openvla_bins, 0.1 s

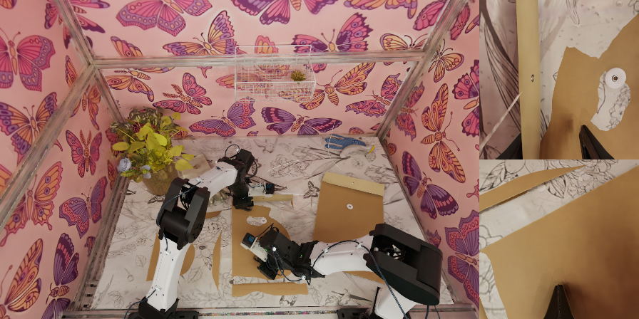R 59 330 873, -52 29 81, 48 -69 55, 0. L 33 164 993, 31 59 75, 2 78 -62, 50. Camera 904, -2 -63 -78

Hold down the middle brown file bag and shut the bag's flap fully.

128 128 128 128 128 128 0 128 132 127 127 128 129 126
